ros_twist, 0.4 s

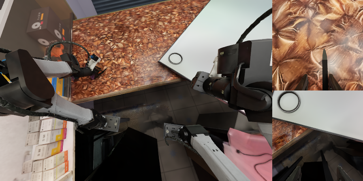R 224 -228 201, 48 -14 -87, -29 -96 0, 56. L 342 327 14, 56 -38 -74, -57 -82 -1, 33. Camera 53 1 559, 29 9 -95, 13 -99 -6

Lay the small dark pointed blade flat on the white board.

right_twist: {linear: {x: 0.000, y: 0.000, z: 0.000}, angular: {x: 0.00, y: 0.00, z: 0.00}}
right_gripper: {position: 0.057}
left_twist: {linear: {x: 0.002, y: -0.001, z: 0.003}, angular: {x: 0.00, y: -0.01, z: -0.01}}
left_gripper: {position: 0.003}
